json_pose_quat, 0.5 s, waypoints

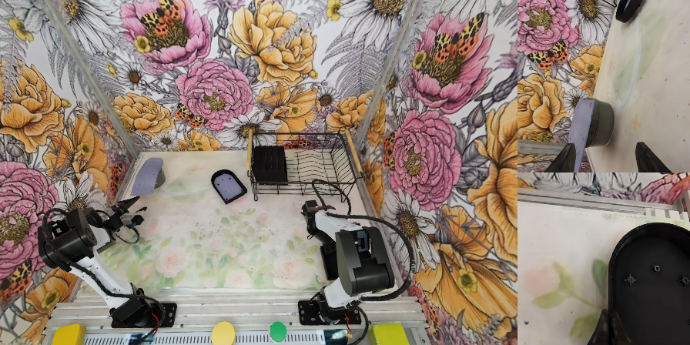R 209 -386 46, -5 -65 -75, -99 -4 10, 4. L 391 416 75, 84 -52 -17, -34 -25 -91, 55. Camera -125 -78 890, 64 0 -77, -1 -100 -1
{"right": {"position": [0.209, -0.386, 0.046], "rotation": [0.273, 0.687, -0.637, 0.219], "gripper": 0.004}, "left": {"position": [0.391, 0.416, 0.075], "rotation": [0.195, -0.500, 0.580, -0.613], "gripper": 0.055}}

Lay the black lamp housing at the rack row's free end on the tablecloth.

{"right": {"position": [0.210, -0.386, 0.041], "rotation": [0.274, 0.685, -0.638, 0.224], "gripper": 0.000}, "left": {"position": [0.422, 0.419, 0.082], "rotation": [0.321, -0.394, 0.621, -0.597], "gripper": 0.056}}
